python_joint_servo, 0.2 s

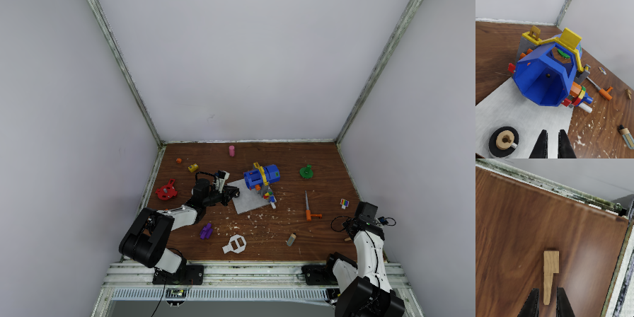R joints -30 49 27 -44 19 38, 140 -446 67, 16 -47 -87, -95 -30 -1, 18. L joints -21 87 30 36 36 -14, 325 74 135, 49 -82 -29, -70 -57 42, 12. Camera -130 49 910, 64 2 -77, 0 -100 -2
right.servo_j([-0.531, 0.847, 0.464, -0.768, 0.331, 0.669])
right.gripper.move(0.018)
left.servo_j([-0.365, 1.519, 0.520, 0.627, 0.624, -0.239])
left.gripper.move(0.012)

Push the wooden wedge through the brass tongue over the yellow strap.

right.servo_j([-0.525, 0.837, 0.439, -0.743, 0.347, 0.655])
right.gripper.move(0.017)
left.gripper.move(0.011)
